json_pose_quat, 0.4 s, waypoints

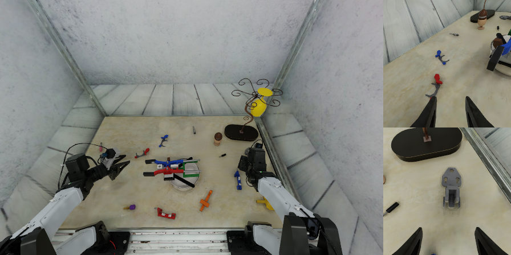R 319 -359 90, 66 -25 -71, -37 -93 -1, 67. L 302 255 156, 70 -63 -35, -70 -70 -14, 33. Camera -55 -55 792, 66 -1 -75, -1 -100 0
{"right": {"position": [0.319, -0.359, 0.090], "rotation": [0.067, 0.908, -0.178, 0.374], "gripper": 0.067}, "left": {"position": [0.302, 0.255, 0.156], "rotation": [0.163, 0.741, -0.352, 0.548], "gripper": 0.033}}

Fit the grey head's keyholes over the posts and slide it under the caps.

{"right": {"position": [0.353, -0.379, 0.045], "rotation": [0.077, 0.903, -0.193, 0.377], "gripper": 0.068}, "left": {"rotation": [0.162, 0.742, -0.351, 0.548]}}
